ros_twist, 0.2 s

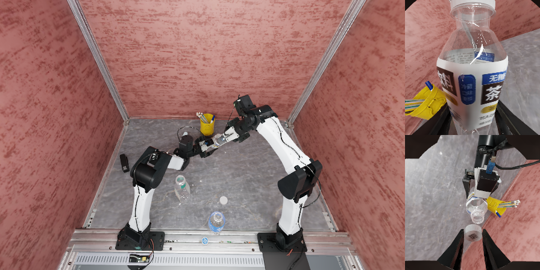R 402 -84 246, 32 33 -89, 70 55 46, 29. L 456 -16 111, 52 -84 -18, -80 -40 -45, 62. Camera -118 51 875, 64 -1 -77, 1 -100 2

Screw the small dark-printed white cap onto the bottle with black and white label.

right_twist: {linear: {x: -0.002, y: 0.002, z: -0.002}, angular: {x: 0.02, y: -0.02, z: -0.01}}
right_gripper: {position: 0.000}
left_twist: {linear: {x: -0.003, y: 0.000, z: 0.000}, angular: {x: 0.00, y: 0.00, z: 0.00}}
left_gripper: {position: 0.021}
